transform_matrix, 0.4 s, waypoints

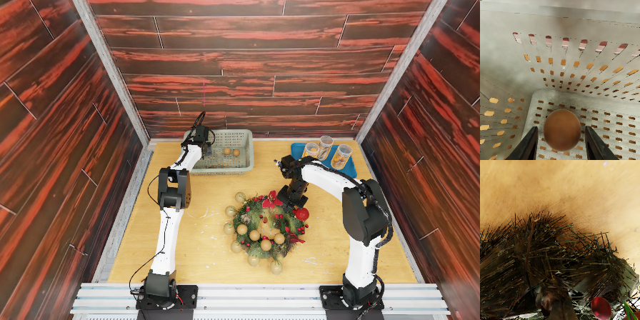R 296 -126 67, -18 15 -97, -61 -79 -1, 0. L 648 265 37, 62 17 -76, 20 -98 -5, 48. Camera -126 55 892, 64 1 -77, 0 -100 -1
right matrix: 0.773 -0.609 -0.177 0.296 -0.590 -0.793 0.153 -0.126 -0.234 -0.013 -0.972 0.067; gripper: 0.000
left matrix: 0.756 0.199 0.624 0.648 0.121 -0.979 0.166 0.265 0.643 -0.050 -0.764 0.037; gripper: 0.048

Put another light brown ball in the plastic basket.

right matrix: 0.776 -0.602 -0.186 0.297 -0.591 -0.798 0.119 -0.129 -0.220 0.018 -0.975 0.038; gripper: 0.001
left matrix: 0.781 0.264 0.566 0.573 0.199 -0.964 0.176 0.240 0.592 -0.025 -0.806 0.146; gripper: 0.056
